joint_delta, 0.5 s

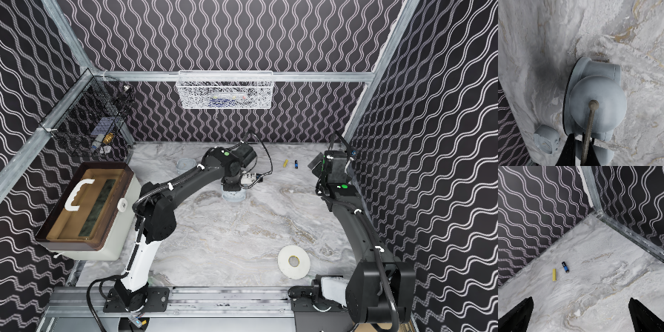R joints 0 72 56 -16 17 36, 390 -359 245, 80 -31 -52, -53 -76 -37, 95. L joints -37 128 120 -67 -15 50, 395 1 140, 36 3 -93, -93 0 -36, 9. Camera -118 -55 883, 63 -1 -78, -1 -100 1

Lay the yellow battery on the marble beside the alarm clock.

L501488496534482515519
